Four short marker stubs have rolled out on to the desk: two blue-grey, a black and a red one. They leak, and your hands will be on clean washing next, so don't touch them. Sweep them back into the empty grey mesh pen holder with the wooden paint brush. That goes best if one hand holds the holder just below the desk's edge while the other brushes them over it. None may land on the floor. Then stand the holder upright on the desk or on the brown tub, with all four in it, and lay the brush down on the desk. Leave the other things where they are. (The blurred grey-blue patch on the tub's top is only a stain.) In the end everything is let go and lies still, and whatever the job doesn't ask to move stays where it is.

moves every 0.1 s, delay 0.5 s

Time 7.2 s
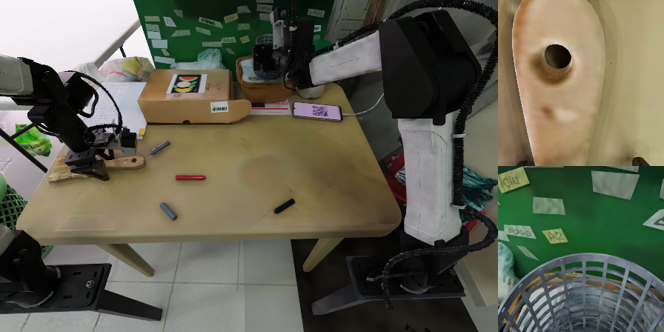C553 R516583425470523593595501531094 L412622335514599496517494402062

R505511500496500498500 L499500502501500500460
R502510499497499498500 L499500500500500500460
R502508499 L499500499500500500474
R501505500 L499500499500500500475
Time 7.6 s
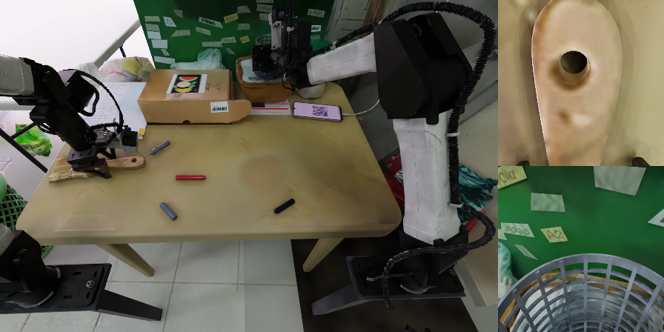C553 R515585426470524592595501531094 L413622337514599500517497401062

R502504500 L499500499500500500475
R502503500 L499497499
R502502500 L499494499
L499489499
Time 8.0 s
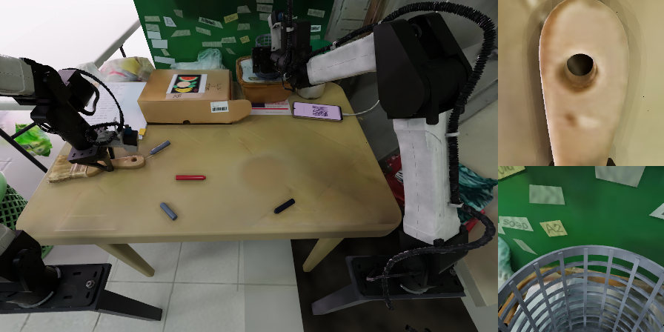C553 R515586426470526592595500531094 L413622338514599501517499401025

L499485499
L499482499
L499482499
L499480500
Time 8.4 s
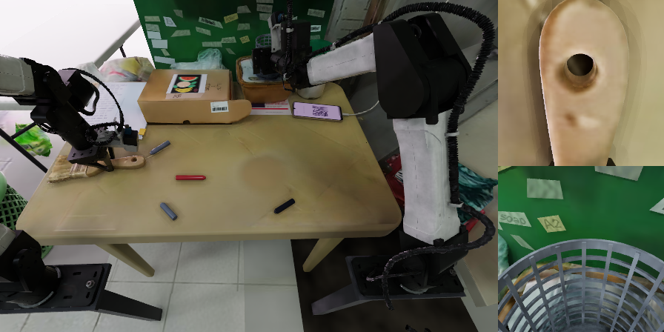C553 R516587426471527592595499531094 L413622338514599501517499401025

L499478501
L499476501
L499474501
L499477500
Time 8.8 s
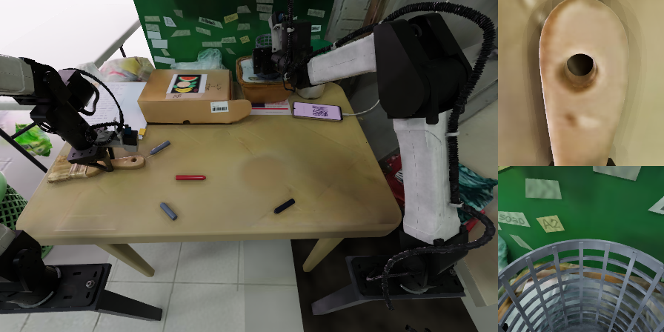C553 R516587426470527592595500531094 L413622338514599500517498401025

L499479499
L499482499
L499482499
L499482500
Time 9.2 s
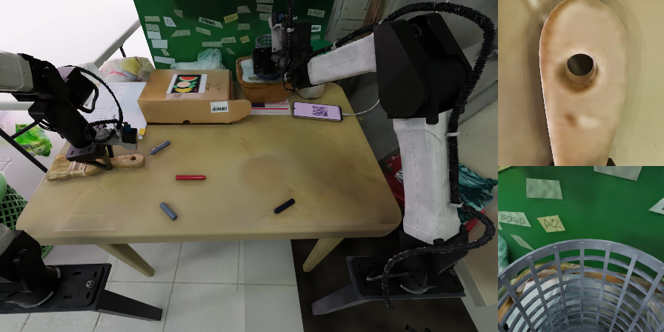C553 R516587426470527591595500531094 L413620338514599499517497401025

L499482500
L500485501
L500491500
L500498498
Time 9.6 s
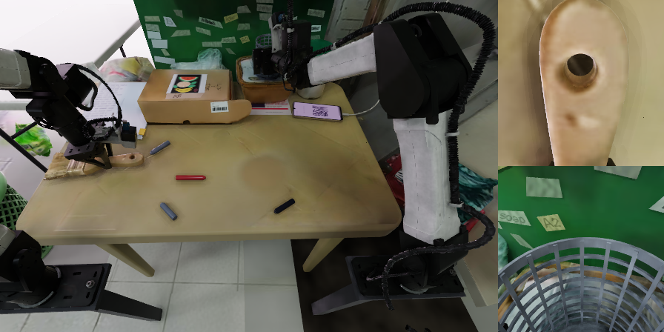C553 R516587426470528591595500531094 L413619338514599499517497401025

R500498501 L500501498
hold
hold
hold
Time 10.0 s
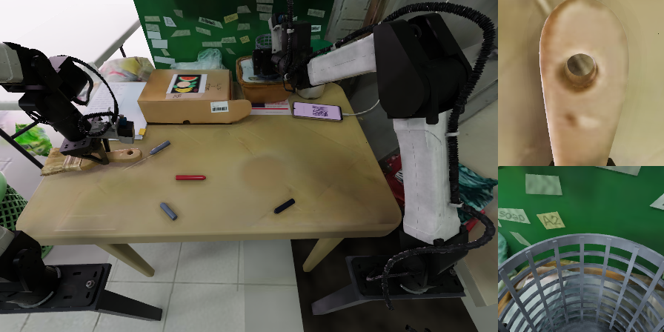C553 R516588426470528591595500531094 L413615338514599502516499401025

hold
hold
hold
R499498501
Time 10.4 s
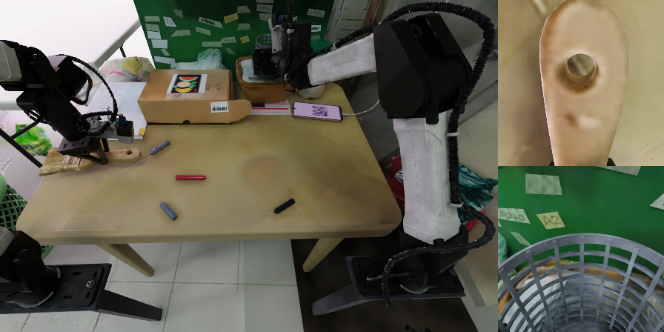C553 R516588426470528591595500531094 L413614338514599501516498401025

hold
hold
R499498500
hold
R499498500
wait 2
R500499500500500500460
R500500500500500500460 L500500500
R500500500500500500460
R500500500500500500460
R500500500500500500460
hold
R500495500
R500491500
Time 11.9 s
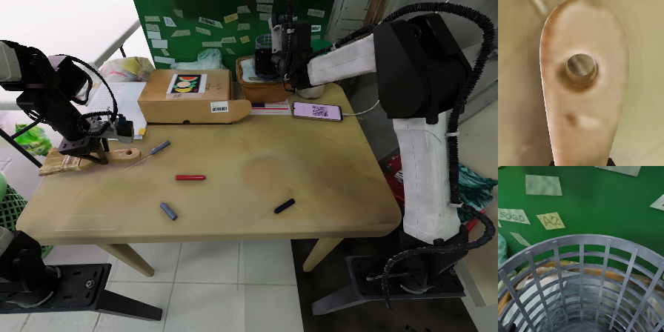C553 R516588426470528591595500531085 L413614338514599501516498401025

R500484497
R500477494
R500473481
R500468468500499500490
R501468455500498501490
R496466448501497501490
R494467448503498502490
R494468449504498502490
R497469451505500503490
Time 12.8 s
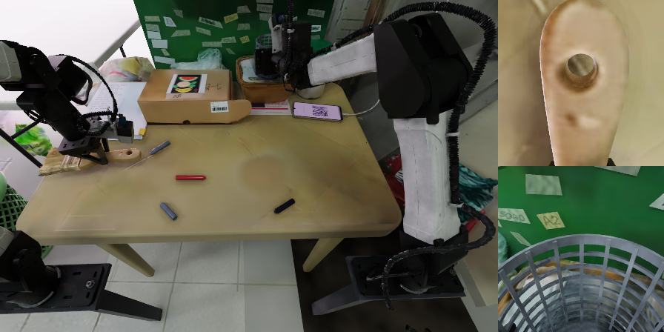C553 R517588425470528591595499531085 L413614338514599501516498401025

R499468452505500504490
R501467466506502504490
R501468466506502505490
R501470463506502505490
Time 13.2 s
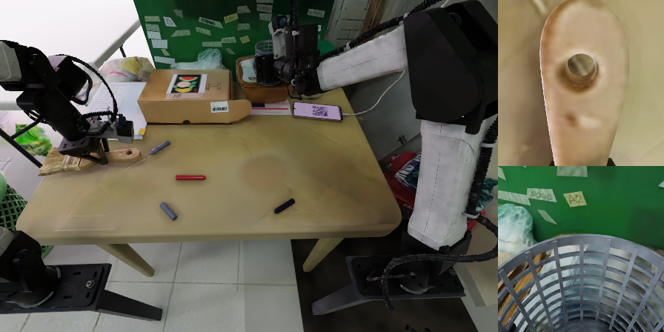C553 R515586410467533588593499536085 L413614338514599501516498401025

R501476454505501505490
R501474465505502505490
R501473466505502506490
R503476464505503506490
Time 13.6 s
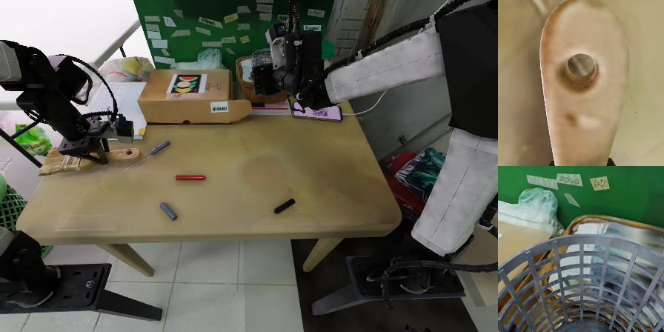C553 R513584396464533587592498539085 L413614338514599501516498401025

R503481455504502505490
R502480465504502505490
R503480466505502506490 L505495498500501499490
R505482464504503506490 L510491497500501498490
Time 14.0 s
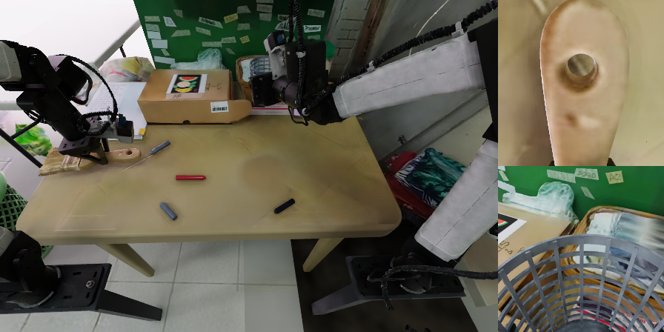C553 R512584384462533586591497541085 L413614338514599501516498401025

R505487455503503505490 L514487495500501497490
R504484466504503505490 L514487495500501497490
R505485468504503506490 L524484490500502494490
R507489466503504505490 L532482485499502491490
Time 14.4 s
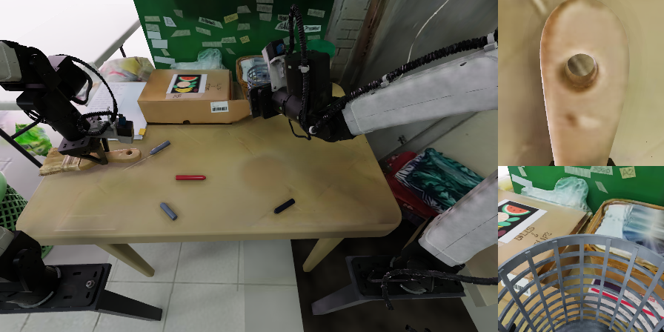C553 R510583373460532586590497543085 L413614338514599501516498401025

R506493457502503505490 L541480481498503489490
R505489467503503505490 L533485481497502490490
R508491470502504505490 L534488478495501490490
R509495469502505505490 L536489476495501489490
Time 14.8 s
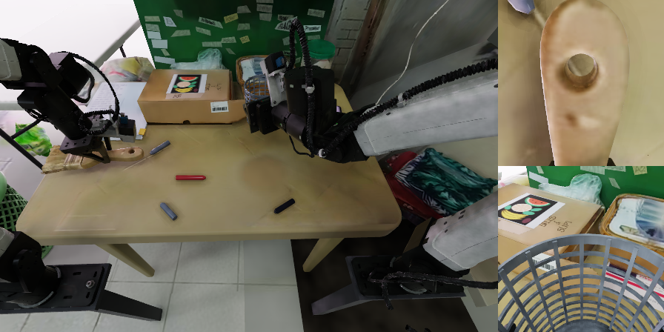C553 R509583361458531585589496545085 L415613338514599503514500401025

R508499460502504505490 L544488473495503488490
R508497468502504505490 L536489476495502489490
R509496470502505505490 L536488478495501489490
R510496469502505506490 L537488478495501488490
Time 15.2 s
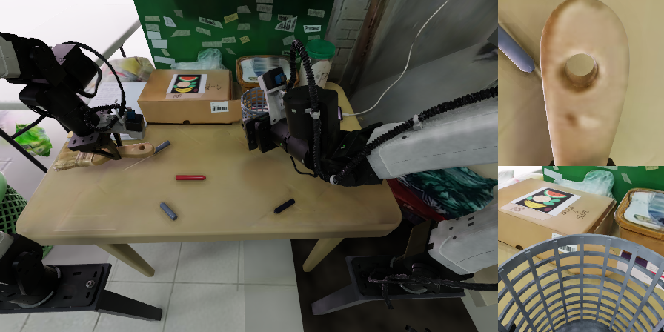C553 R507584349456530584588496548085 L425607336522597506509504400025

R508499461502504506490 L543487476495502487490
R510498472501505505490 L536489480496502489490
R511498474501506505490 L536488483497501488490
R512500472501507505490 L538487484497502487490
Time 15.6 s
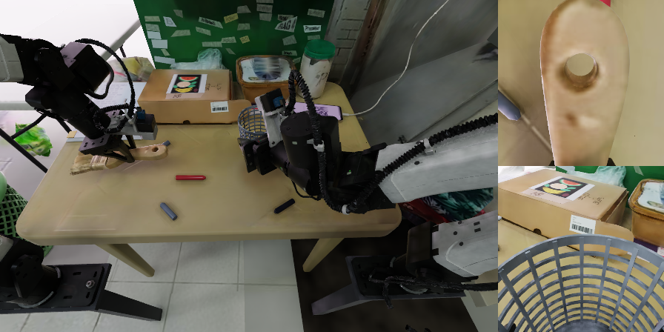C553 R506587337454531583587495550085 L436604332530595504505503400025

R511506463501505504490 L545485482497503486490
R514506475501506503490 L536486488498502488490
R516510478501507501490 L537485489499501487490
R516514476500507500490 L539483489499501486490
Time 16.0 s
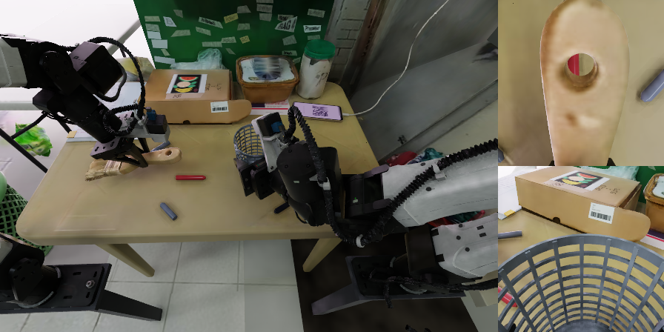C553 R504589326451530582585496552085 L447601326538592500501500400025

R513519466500505499490 L547481486500503484490
R514524464501505497490 L551480484499504483490
R515524467501506497490 L550480486498504482490
R515521470502507498490 L549480487498504482490
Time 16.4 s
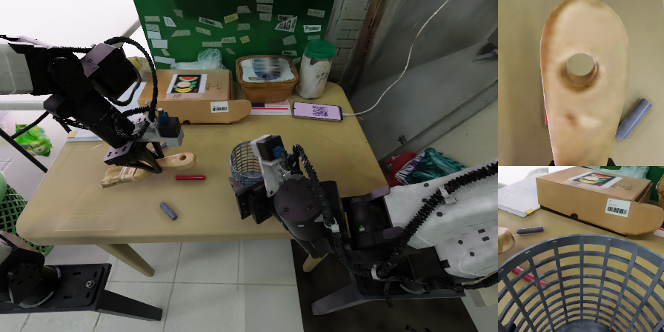C553 R503590314449527582585499553085 L457599321545589496496497400025

R512516471503507500490 L549479488498504482490
R510513471503507502490 L551479487497504482490
R510511474504506502490 L549480488497504482490
R512515481504506501490 L551481489497505482490
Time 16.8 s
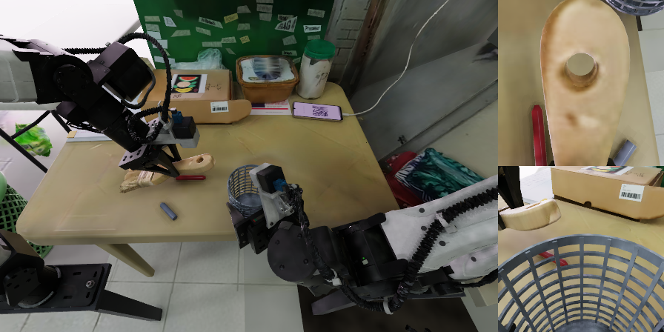C553 R502595301446528580583501556085 L469595316554584494491498400025

R513519487505506501490 L552482490496505482490
R513519491506506500490 L550484491496505483490
R512522496507505500490 L552482491496505482490
R511524501507505501490 L554478492496506480490
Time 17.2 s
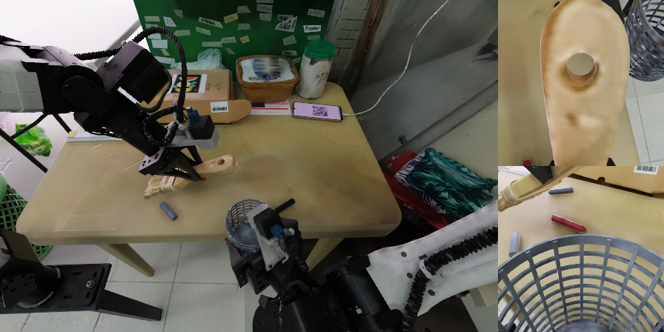C553 R501603288446530578582501557085 L481591311564576490486498401025

R511522505507504501490 L551478493497506481490
R508523507506503503490 L553475493497506480490
R504522506505502505490 L556471493497507479490
R504520507506502504490 L553470494498507479490
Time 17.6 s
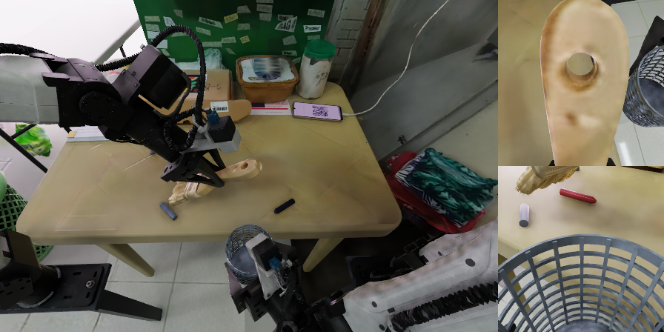C553 R501613281447532578583502556085 L493589306571568484481497402025

R507518511507502502490 L554470493498507479490
R508515513507502502490 L554470492497507478490
R508510513507502501490 L550471493497507480490
R509506516507502500490 L551471493497508479490
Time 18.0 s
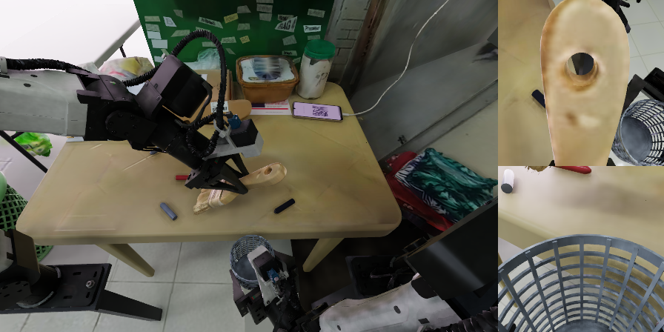C553 R503625281449532580584499554085 L504588302577560478477495403025

R508501516507502500490 L552470493497508478490
R509498515508502499490 L548472493498507479490
R509497512507502498490 L549472491497508479490
R509494509507502497490 L550471491496508478490
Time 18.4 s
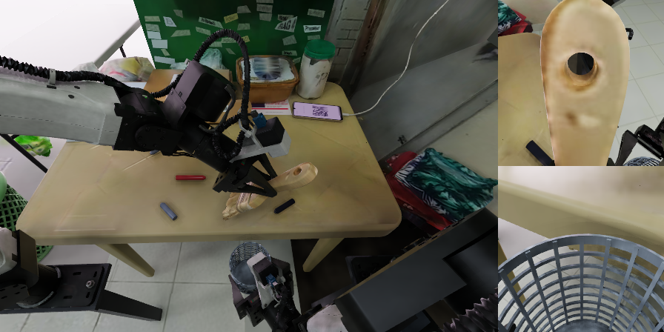C553 R502634281447532579584503555085 L517585299583549472471494404025

R510494509507503497490 L545472493497508480490
R512495510507503496490 L545473492496508479490
R512495510507503496490 L547474491496509479490
R512495510507503496490 L539475493497507481490
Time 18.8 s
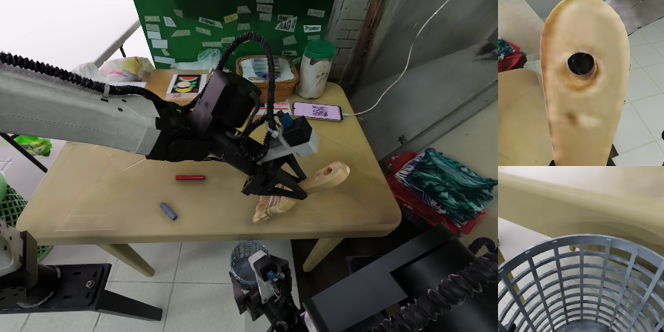C553 R502637283447530579584505555085 L530583297586537466466493406025

R510496508506502496490 L531483493498507483490
R506496505505501497490 L523489494498506485490
R503497502503501498490 L517498497500505486490
R501498501 L510508497501504489490
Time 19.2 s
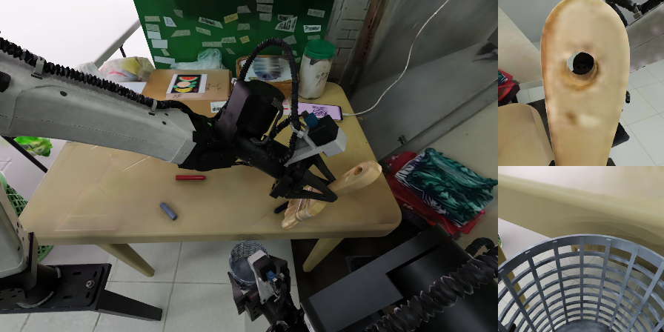C553 R501637283446529579583505555085 L542581295588524460461493408025

L502509499501503491490
R497499498 L496509500502503492490
R496499498 L489508504501502493490
R496498498 L485508506501502494490
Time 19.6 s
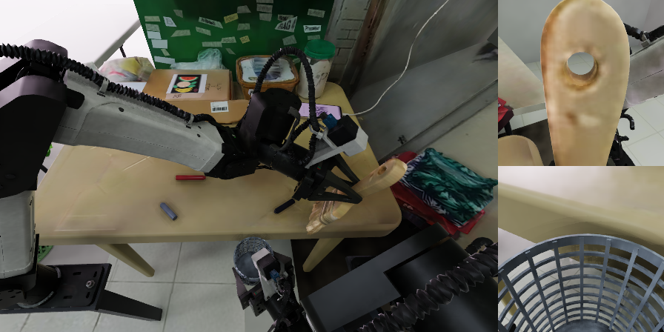C553 R504636285448527581585500553085 L550580294589514456456493410025

R496498498498500503490 L488505508501502495490
R496498498498500503490 L489499510502501494490
R496498498498500502490 L490495508502501494490
R496499498 L489496505502502494490
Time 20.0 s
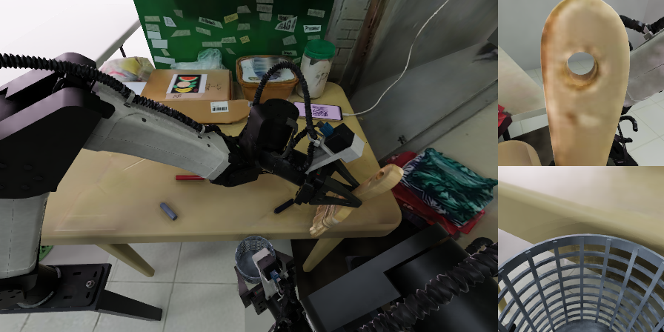C553 R505636286450526582585497553085 L551583294588510454454494411025

R497499498 L490494505502502494490
R498500499 L493490504503502493490
L492490505503501494490
L491491505502501494490
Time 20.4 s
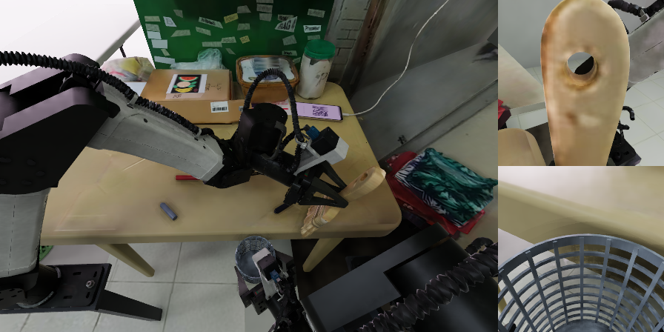C553 R505636286450526582585497553085 L547587296588510454454493411025

L490491506502500495490
L491491506502500495490
L494491505502500496490
L496491504502500496490
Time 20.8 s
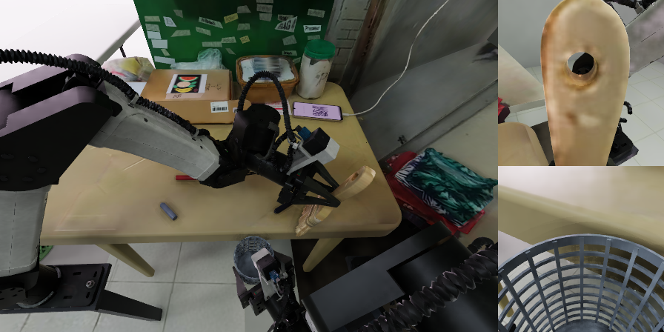C553 R504636285449526582585499553085 L544588297588510453453493412025

L497491503502500497490
L497491503502500497490
L497491503502500497490
L497491502501500497490
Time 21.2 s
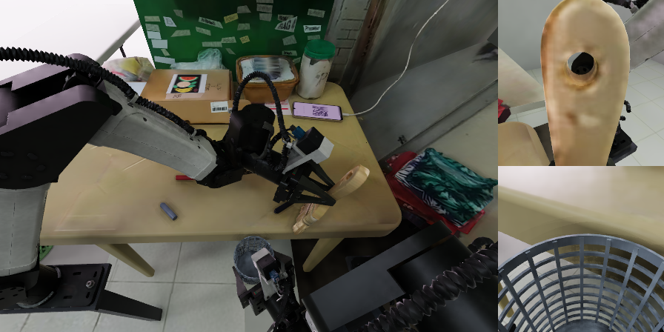C553 R504636285449526582585499553085 L543588297588508452453495412025

L498491501501500497490
L499491500502500497490
L500491499502500497490
L501492499502501497490
L501494499501501497490
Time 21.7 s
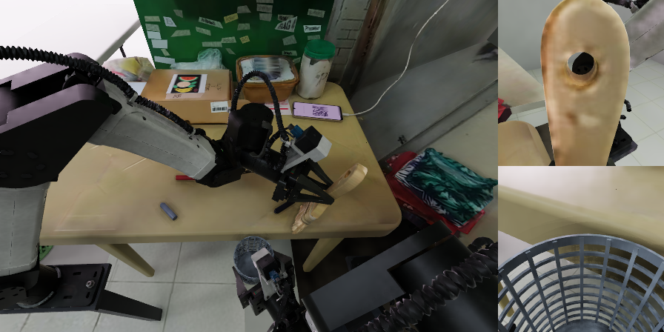C553 R504636285449526582585499553085 L542588298588508453453494412025

L501497499
hold
hold
hold
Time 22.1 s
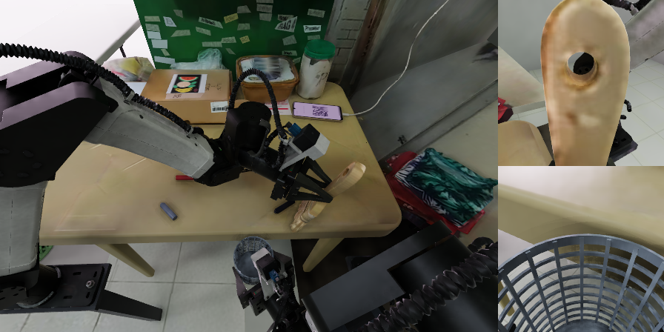C553 R504636285449527582585499553085 L542587299588508453453495412025

L501502500
L501502500
L501502500
L501502500
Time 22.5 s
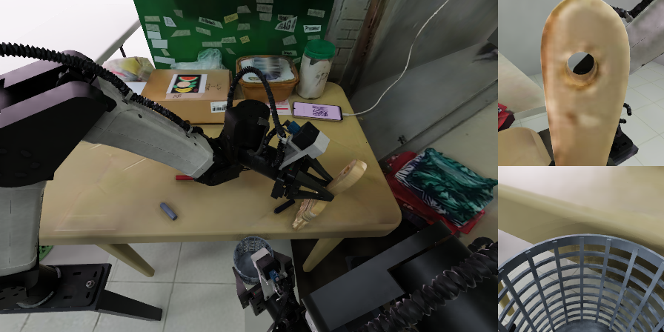C553 R504636285449527582585499553085 L542585298588506452452498412025

L501502500
L501502500
L501502500
hold
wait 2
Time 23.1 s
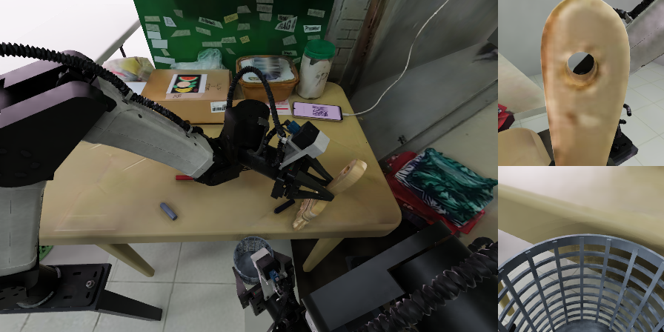C553 R504636285449527582585499553085 L542585298588506452452497412025

L499502501
L497503502
L494505503
L492508505
L485509508
L479511511
L470511514
L464506516
L460500517
L458499517
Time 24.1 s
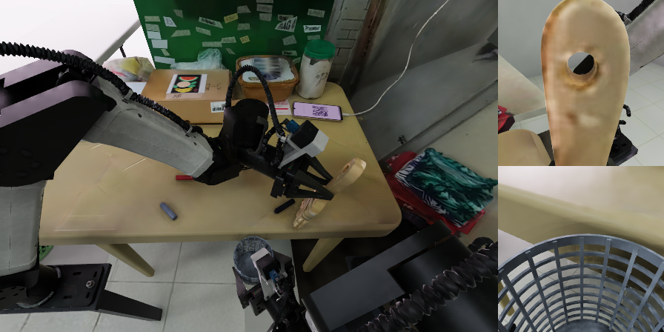C553 R504636285449527582585499553085 L541585299588505452452498412025

L457499516
L457499514
L457500513
L458501512
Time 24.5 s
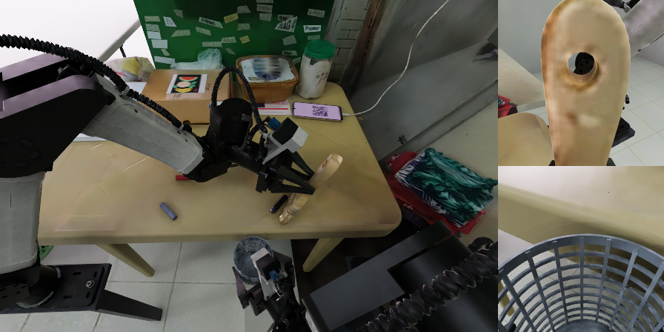C553 R504636285449527582585499553085 L533588304588505453453496412025

L459500511
L459501510
L463499506
L468498503498503502490
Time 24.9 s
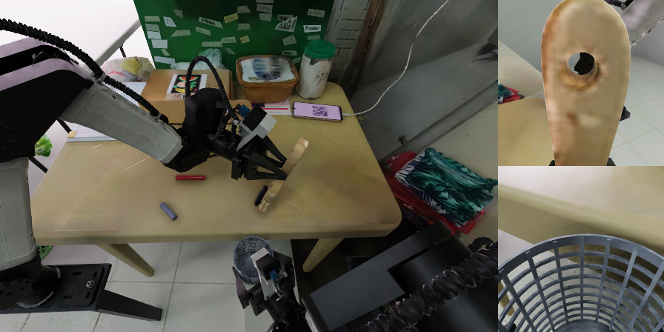C553 R504636285449527582585499553085 L521588312589505454454496411025

L480490496497503502490
L489484491497502503490
L499480489497498504490
L504478491497494506490
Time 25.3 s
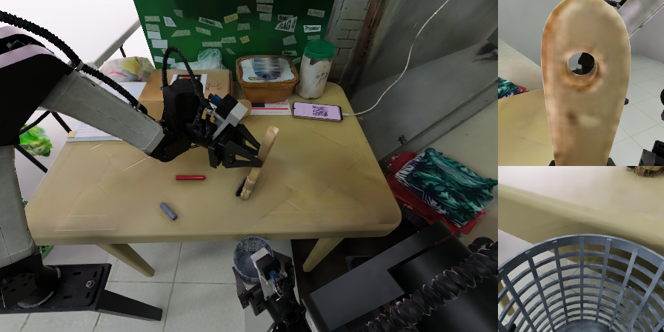C553 R504636285449527582585499553085 L510587319589504455455499411025

L507487498498486508490
L510498503497480511490
L509509509497475513490
L507517513497472514490
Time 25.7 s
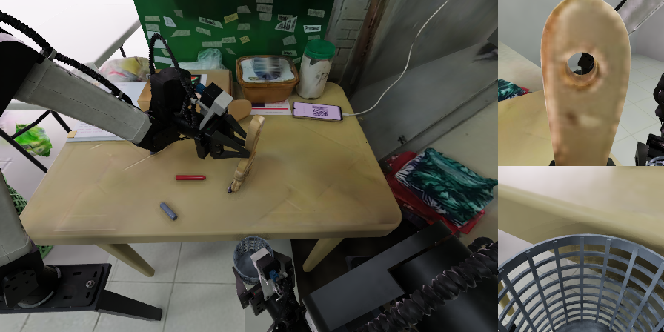C553 R504636285449527582585499553085 L505582321589504454454501411025

L506519517496470515490
L505518520497470515490
L504517522497469515490
L501517523496469515490
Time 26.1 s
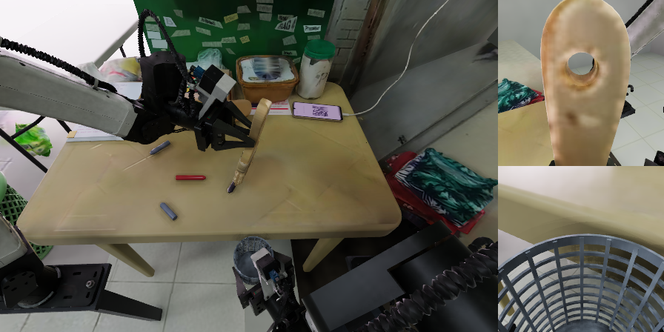C553 R504636285449527582585499553085 L507574320593507464464503407025

L499518525495469515490
L497518526494469515490
L495516529494469514490
L494511530495469513490
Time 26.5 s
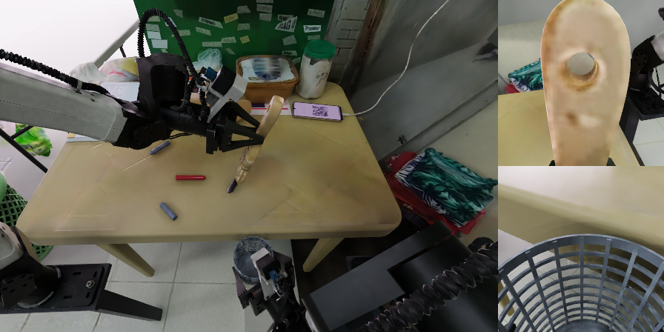C553 R504636285449527582585499553085 L511576324598516488488501401025

L493504533497469511490
L492501534497469511490
L490503534496469511490
L488506534495469511490
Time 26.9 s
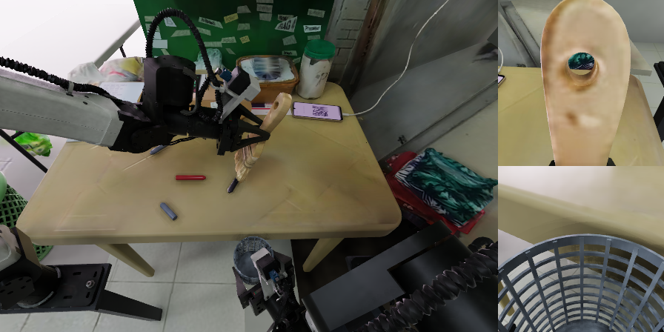C553 R504636285449527582585499553085 L513580330595528513514498401025

L485512533494469511490
L483519533492469512490
L481525533490469513490
L479527532489469513490
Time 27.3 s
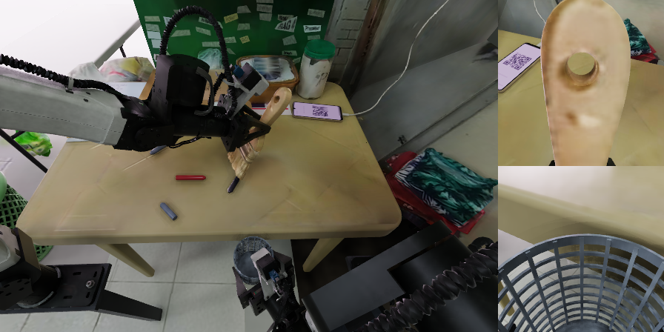C553 R504636285449527582585499553085 L513581339586537536539498408025

L476526530489469512490
L473525528490469512490
L471525527489469512490
L468525526489469512490
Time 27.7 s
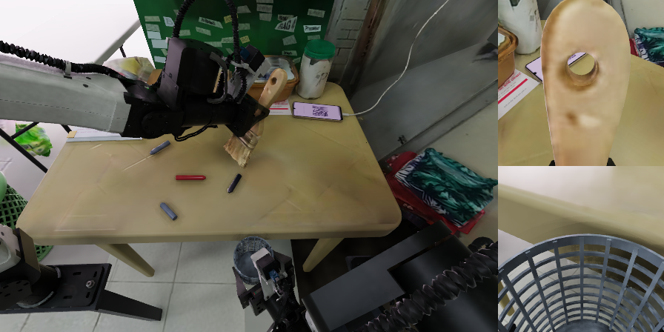C553 R504636285449527582585499553085 L512579348571543555562497422025

L465526525488469511490
L461526523488469511490
L457527522487469511490
L453527521487468511490
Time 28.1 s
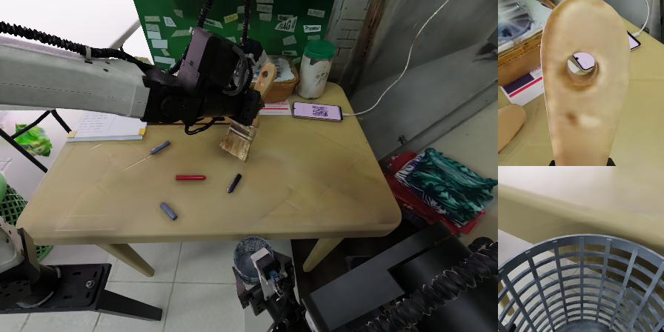C553 R504636285449527582585499553085 L508582358552552568581495441025

L451528518487469510490
L450528515487469510490
L449528511486469510490
L448527510486469510490
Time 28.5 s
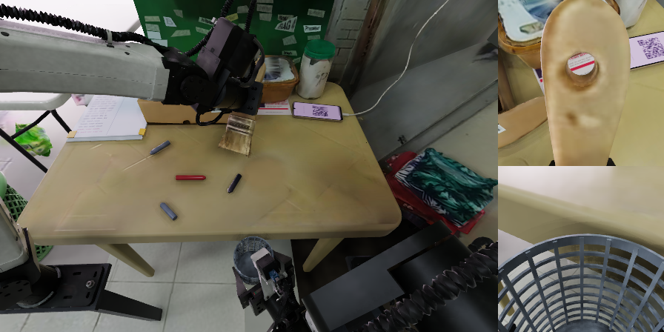C553 R504636285449527582585499553085 L504584365533560573593493463025

L446527506486469509490
L445527502485470509490
L447530497486472510490
L452531494487475510490
